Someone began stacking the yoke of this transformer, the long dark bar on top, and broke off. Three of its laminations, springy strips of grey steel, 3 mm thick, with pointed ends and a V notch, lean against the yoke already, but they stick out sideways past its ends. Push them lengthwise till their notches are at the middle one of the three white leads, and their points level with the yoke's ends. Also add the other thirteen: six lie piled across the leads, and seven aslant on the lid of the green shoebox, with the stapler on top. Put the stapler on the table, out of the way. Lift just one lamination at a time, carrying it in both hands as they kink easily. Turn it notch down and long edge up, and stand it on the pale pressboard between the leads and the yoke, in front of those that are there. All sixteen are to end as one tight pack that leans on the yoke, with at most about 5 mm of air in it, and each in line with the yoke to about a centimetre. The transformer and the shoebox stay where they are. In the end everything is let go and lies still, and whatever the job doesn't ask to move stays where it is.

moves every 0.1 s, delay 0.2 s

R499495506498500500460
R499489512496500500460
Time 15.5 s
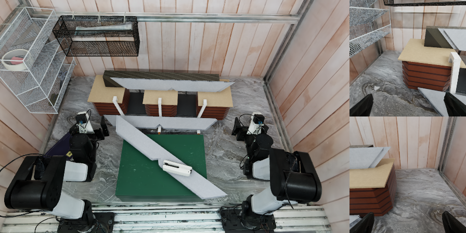C556 R581693380506507600600502494091 L410690375483518597599501517091

R498476529493500500460
R496465543490499499460
R494470556483499499460
R493484559476500499477
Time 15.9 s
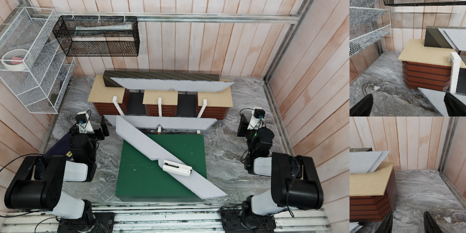C556 R581684388505509600600502495023 L410690375483518597599501517091

R494503558472500499495
R494520555470500499500
R496530545475501499500
R496527538481501499500
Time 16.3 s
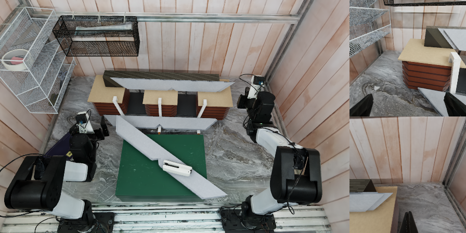C556 R579673411504522597600501496000 L410690375483518597599501517091

R497521525488500499500
R498511519493500499500
R498504510497500499500
R498499507
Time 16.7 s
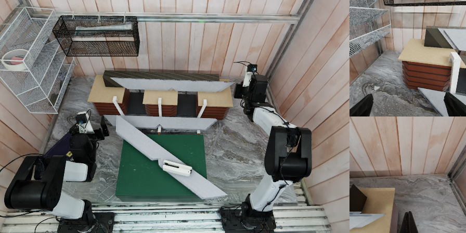C556 R578681421504537593600500495000 L410690375483518597599501517091

R498497504
R498497504
R498497504
R498497504
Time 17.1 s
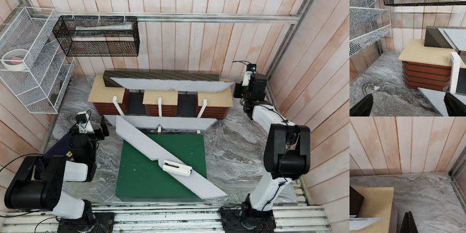C556 R578681422505538592600500495000 L410690375483518597599501517091

R498497504
R498499502
hold
hold
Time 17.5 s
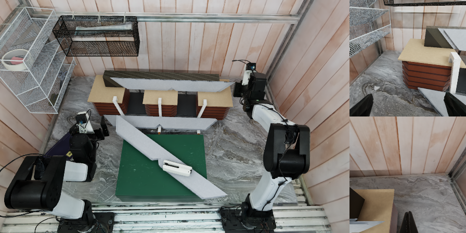C556 R578680423505537593600499495000 L410690375483518597599501517091

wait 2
R498501500
R496501500
R491502500
R488502500
R484502500
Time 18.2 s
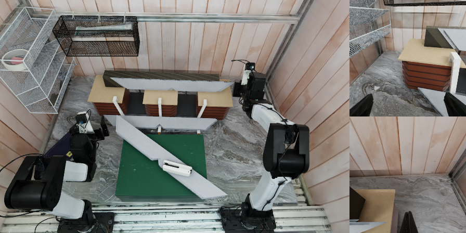C556 R577680423505538593600498496000 L410690375483518597599501517091

R482502500
R482502500
R482501500
R481501501
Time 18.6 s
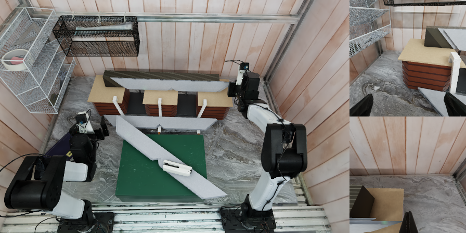C556 R570681423504538592600497497000 L410690375483518597599501517091

R480500501
R480499501
R479498501
R478498502
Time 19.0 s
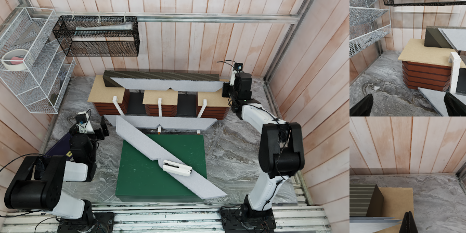C556 R565682423506538592600496495000 L410690375483518597599501517091

R478498502
R479500501
R480500500
R485501500
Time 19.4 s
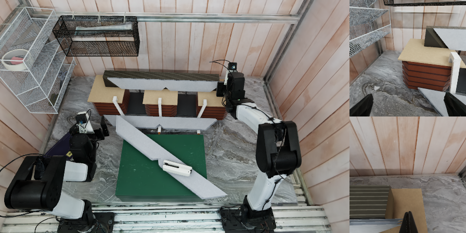C556 R559681423507537593600496494000 L410690375483518597599501517091

R488501500
R492501500
R492501500
R492501500500498502500
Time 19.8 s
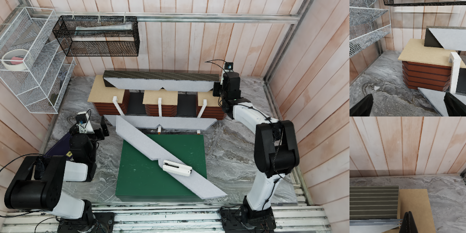C556 R557681423508537593600496493000 L410690375483518597599501517091

R492501500500498502500
R492501500500498502500
R492501500500498503500
R493501500500498502500
R494501500
R495501500
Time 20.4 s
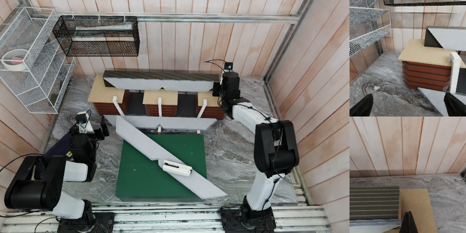C556 R556681423508537593600497493000 L410690375483518597599501517091

R496501500
R497500500
hold
hold
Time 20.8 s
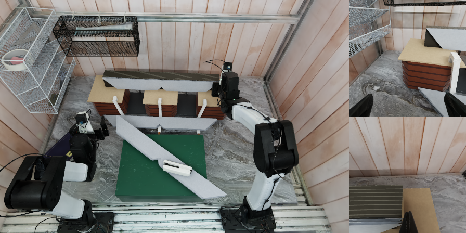C556 R555681423506537592600497494000 L410690375483518597599501517091

hold
hold
hold
hold
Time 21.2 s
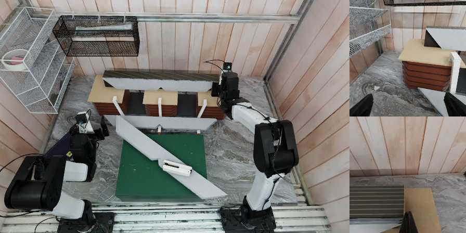C556 R555681423505538593600498495000 L410690375483518597599501517091

hold
R503500499500502500500
R505499498
R509497491498505500500
R513494484496507500500
R513489467492506499514
R512481453488505499508
R505478442486499496511
R497483438483493493500
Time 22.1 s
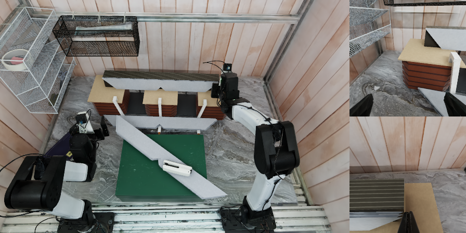C556 R555681418506544590600498494010 L410690375483518597599501517091

R490498437479486488513
R485511436476482485509
R482514437476478483513
R481508437477477483509
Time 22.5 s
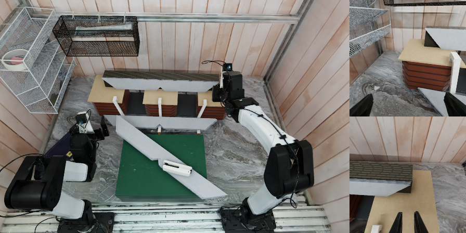C556 R549674402498555584599493507022 L410690375483518597599501517091

R482500439480476483514
R483494440481476483509
R484495439481475483513
R485498438480475483509
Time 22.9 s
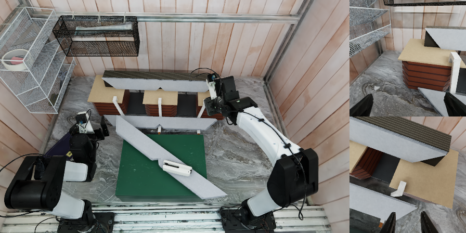C556 R537677386487572568592484535039 L410690375483518597599501517091

R486500436480475482514
R487500436480476482509
R488502436479476482513
R490505438478476481509
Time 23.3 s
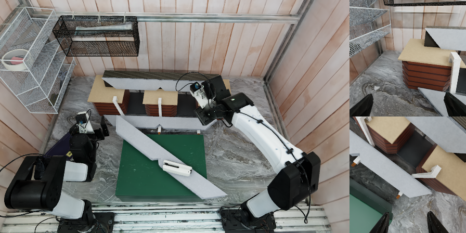C556 R526675370480584551576480562056 L410690375483518597599501517091

R491508438477476480514
R492508438477476480509
R492506438478476480511
R494504439479476480507
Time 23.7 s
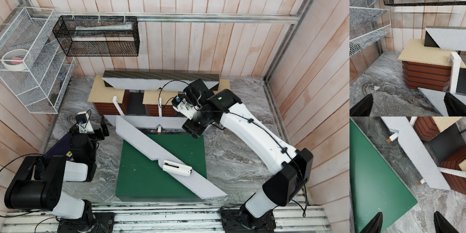C556 R515675353481594530553484583073 L410690375483518597599501517091

R494505440482480482500
R495506440484484485500
R497508444488490487500
R497508449492496489500
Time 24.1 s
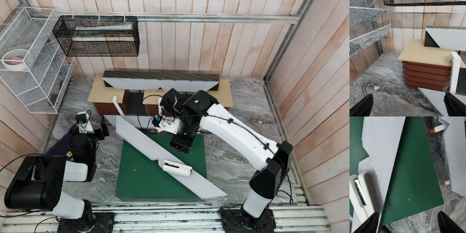C556 R505677336487599511529493596080 L410690375483518597599501517091

R501507463495501492500
R505507474497504493500
R513507487497505492500
R516505495498504493500
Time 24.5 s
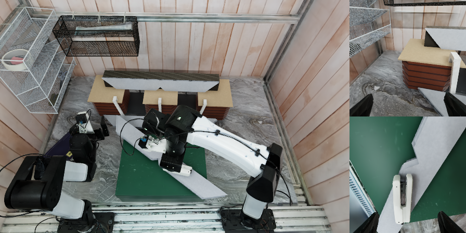C556 R498679321490599505521497598080 L410690375483518597599501517091

R516504498499503493500
R516504498499502493500
R516504498499502493500
R517504499499502493500
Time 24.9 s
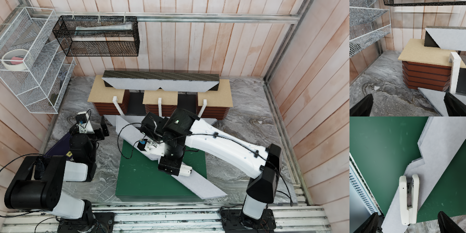C556 R498679321490599505524498597080 L410690375483518597599501517091

R516503499499501493500
R513501500500501495500
R509500501500501497500
R506500501
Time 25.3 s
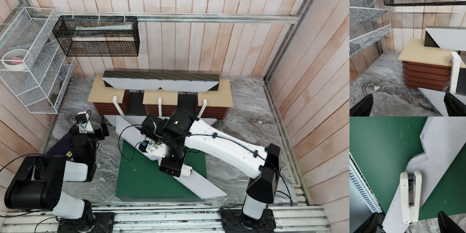C556 R501680319495600503524499597080 L410690375483518597599501517091

R503499501
R501498501
R500498501
R500498501
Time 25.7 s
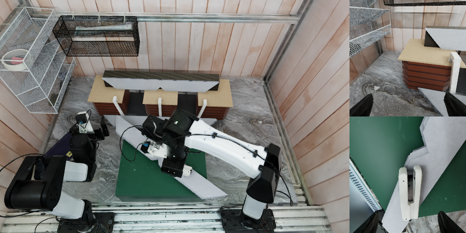C556 R502680319497600503524498597080 L410690375483518597599501517091

R500498501
R499498500
R499498500
R499498500
R499498500
R499498500
R499498500
R501502499
R502506499
R504514499500499500491
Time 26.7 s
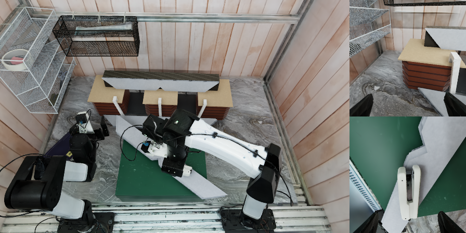C556 R503680320496600503525498597080 L410690375483518597599501517091

R503520500500499501491
R501523501501499501486
R498521503501499502491
R494517504502499503489
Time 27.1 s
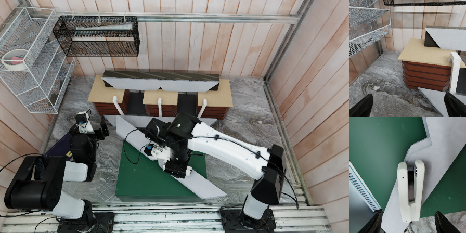C556 R506685318498600502525499597067 L410690375483518597599501517091

R493513504502499503493
R494510504502499502500
R495507503
R496505502501499502466
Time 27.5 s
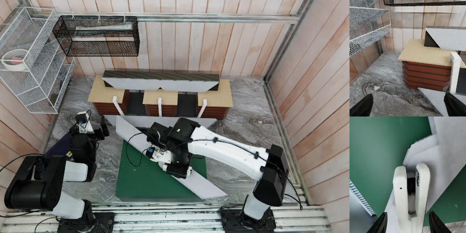C556 R506690318497600502525498597056 L410690375483518597599501517091

R497504502500499501466
R498503501500499501482
R498503501500499501493
R498503501500499501493
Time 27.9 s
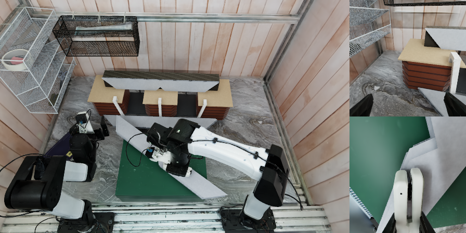C556 R505690319497600504525497597029 L410690375483518597599501517091

R498502501500499501493
R498503501
R498502501
R499502501
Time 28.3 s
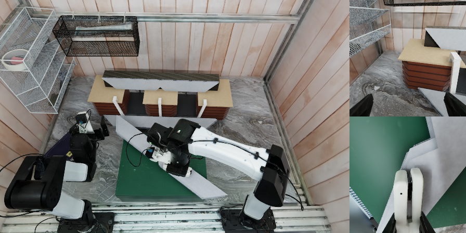C556 R505690319496600504525497597029 L410690375483518597599501517091

R500502500
R500502500
R500502500
R500502501
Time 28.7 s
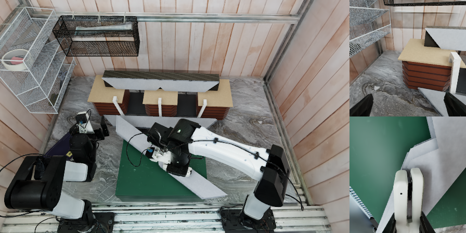C556 R505690319496600503524498597029 L410690375483518597599501517091

R500502500
R500502500
R500502500
R500502501
R500502500
hold
R501498499500500498490
R503494499
R512484499499504497490
R519474500498508496490
R535469505499517497490
R546466508500525500490
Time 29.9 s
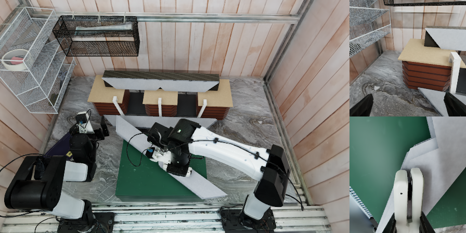C556 R507689319497600503526498597029 L410690375483518597599501517091

R559473510501531501490
R566481510501533501490
R569490509500533500490
R568495509500533499490
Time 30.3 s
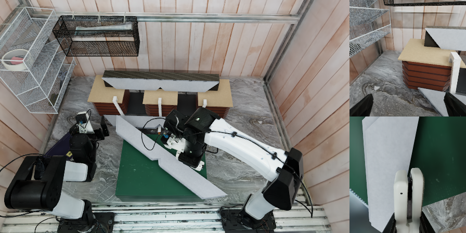C556 R522683325496600505552498585029 L410690375483518597599501517091

R565500510500531500490
R562502511501530500490
R553516515504526502490
R544528520507522502490
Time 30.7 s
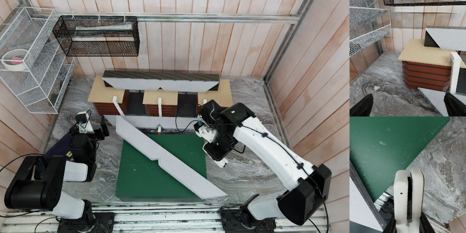C556 R548686331499600504583498556029 L410690375483518597599501517091

R530543521508516502490
R519551525510511503490
R508554522510506503490
R501554521510503502490
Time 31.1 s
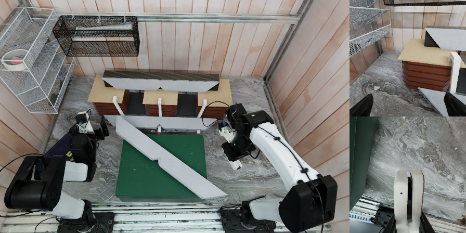C556 R560701333501600504592498539029 L410690375483518597599501517091

R497545517508501502490
R496539513506500502490
R497526510504500501490
R498518506502500501490
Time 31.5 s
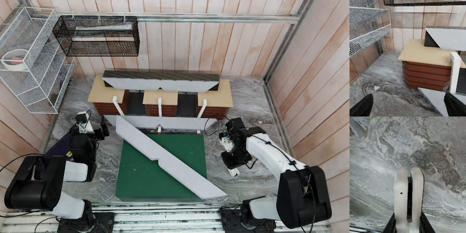C556 R562720333501600506593497537029 L410690375483518597599501517091

R498508504501500501490
R499503500499500500490
R499501498
R499501497
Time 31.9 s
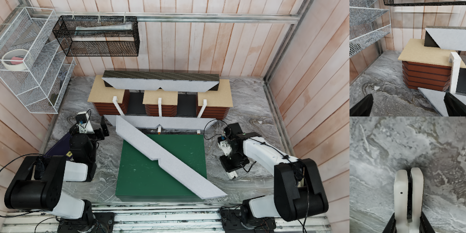C556 R562724333501600506593497537029 L410690375483518597599501517091

R499501498
R499501498
R500501498
R499501498
R500501498
R500501498
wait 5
L503497499499503502493
L505493498497505504493
L512484496494512510489
L517476494492517514493
L522473494489522519491
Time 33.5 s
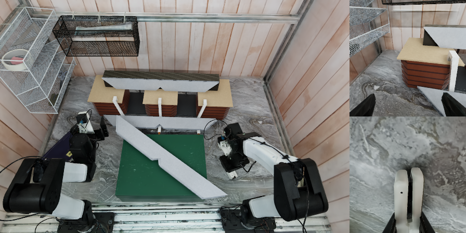C556 R562725333501600506593497537029 L411688374486519597599504514082

L527478493485526521494
L529491492481528523500
L529502490478529524500
R499502499 L528513488477529524500
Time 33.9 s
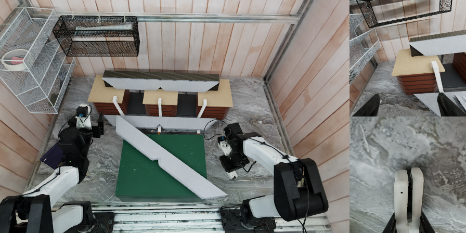C556 R562725333501600506593497537029 L418673373504524597596525490073

R499504499 L527516486478529524500
R500504498 L526516485480529523500
R500505498 L525514484482530523500
R500505498498501500540 L523512485483530523500
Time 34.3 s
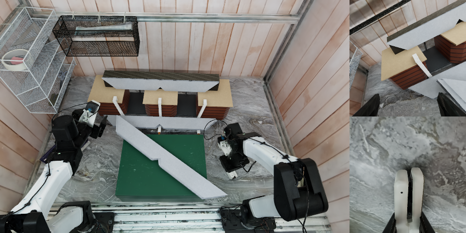C556 R562725333501600506593497537029 L424674372519542589584540463073

R500505498498500500540 L522513484483530523500
R499498499499500500536 L522513483484530522500
R499489502501500501513 L523512482484530522500
R499477503501500501506 L524512481483530522500
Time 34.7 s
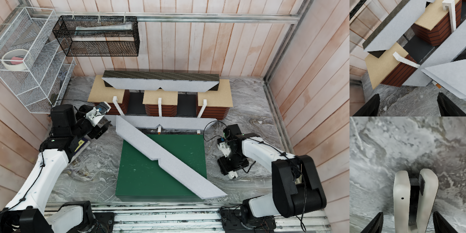C556 R562727332501600504593497537073 L430675370528560575561550438073

R499466503 L524510480483530522500
R498457504 L522510479483530522500
R498455502 L518511479483529522500
R499442497499500500493 L516511478483528523500
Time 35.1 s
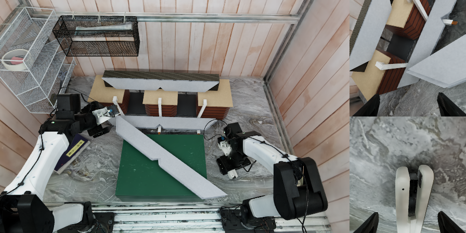C556 R562721333501600506593497537079 L437676368532576557529549418073

R499429494498500500493 L515511477483527523500
R494417490498498500500 L514510477483527524500
R490414484498496500500 L512510477482526524500
R473432470495489499500 L510510477482526524500
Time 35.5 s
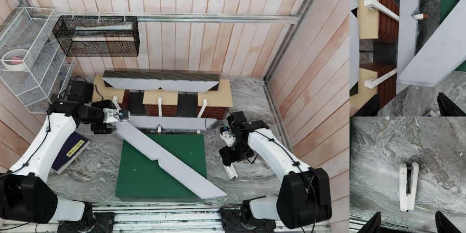C556 R561702337500600510593497537073 L444678365527588538494541409073

R461449461494484498500 L508509476482526524500
R446471454494477498500 L507508475482526524500
R440482456496474498500 L507507475482526525500
R437490461497475498500 L510509473483522522500
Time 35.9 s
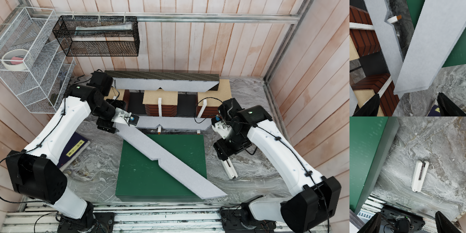C556 R546685330497600509583497556073 L450679363514597521462525411073

R436493467499477499500 L512510472484519520500
R444497475500486500500 L515512470487513515500
R452500480501494501500 L518513472490508511500
R464501488 L515511477492503507500
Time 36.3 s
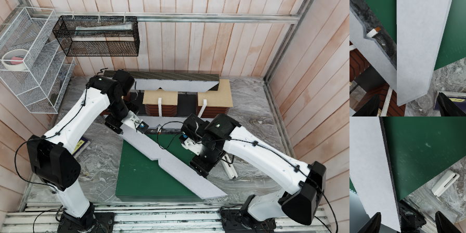C556 R523686316499600504559498581073 L458682358499600509439506421073

R472500493502503503500 L511511481493499505500
R483496498502504504500 L502510485493497504500
R489493500502503504500 L498509488493497504500
R493491501502503503500 L496508489494498504500
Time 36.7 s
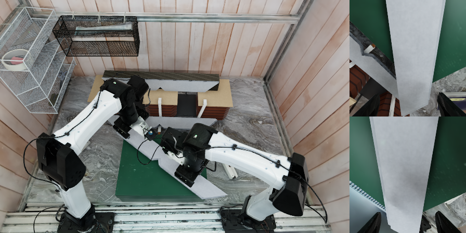C556 R516688313499600504558497581073 L463683355497600508437504422073

R495491501501502503500 L496507490494499503500
R495491501 L496507489494499503500
R495491501 L497507489494499503500
R497492500 L497506490494499503500
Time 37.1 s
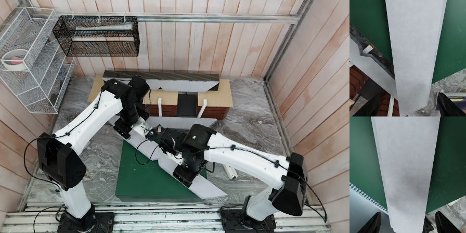C556 R515688313498600505560497580073 L463684355496600508438504422073

R499496499 L498504492495499502500
R501498498 L498502495497500501500
R502499498 L499500497
R501499498
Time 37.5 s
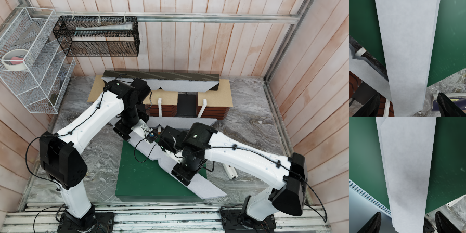C556 R514686314496600506561498579073 L462686352494600503438498421073

R501500498
hold
hold
hold
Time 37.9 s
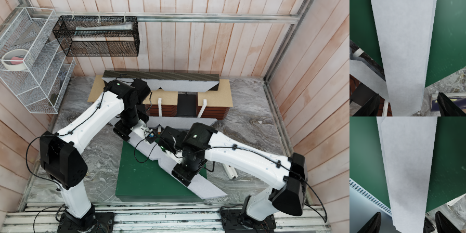C556 R514686314496600505561498579073 L462686352493600502438498421073

hold
R501503500501500500461 L502501500500500500460
R502507500501500500461 L503504501500501500460
R503510499500500500479 L504507501500501499478
R504513499 L505509501
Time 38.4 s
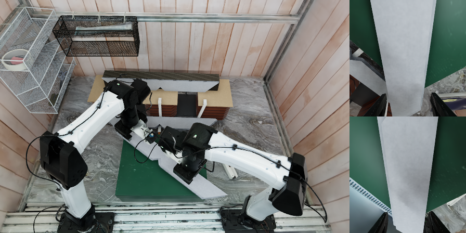C556 R514686313496600505561498580035 L462686352493600502438497421035

R503513500 L506511502
R502513500502501502500 L508511504
R501511501 L507510504
R500509502 L507508505
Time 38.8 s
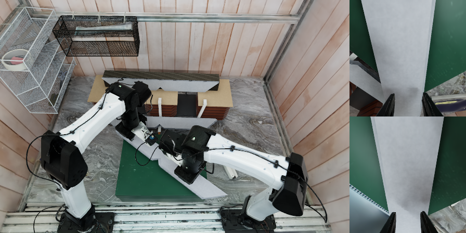C556 R515690313499600504561498580034 L462689351492600501438496422034

R499507502 L505506505
R499506502 L505505504
R500505502 L505504504
R500504501 L504503503
